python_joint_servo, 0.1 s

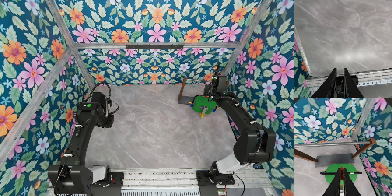R joints 0 90 77 -23 16 7, 465 -351 254, 76 -29 -57, -29 -95 9, 8. L joints 0 73 73 -75 2 9, 251 294 205, 25 -4 -97, -17 -98 0, 18. Camera -114 71 888, 63 0 -78, -2 -100 -1
right.servo_j([-0.001, 1.565, 1.343, -0.406, 0.287, 0.116])
right.gripper.move(0.008)
left.servo_j([-0.008, 1.279, 1.272, -1.308, 0.043, 0.149])
left.gripper.move(0.018)

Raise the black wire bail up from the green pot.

right.servo_j([-0.010, 1.597, 1.395, -0.328, 0.152, 0.091])
right.gripper.move(0.000)
